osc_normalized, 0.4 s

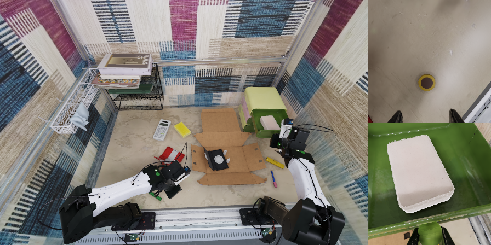R 326 -430 192, 77 -22 -60, -28 -96 0, 23. L 130 109 75, 14 -21 -97, -83 -56 0, 47. Camera -109 46 883, 63 0 -78, -3 -100 -3

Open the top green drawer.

[0.002, 0.008, -0.003, 0.004, 0.005, 0.008, 0.05, 0.000, 0.000, 0.000, 0.000, 0.000, 0.000, 0.02]
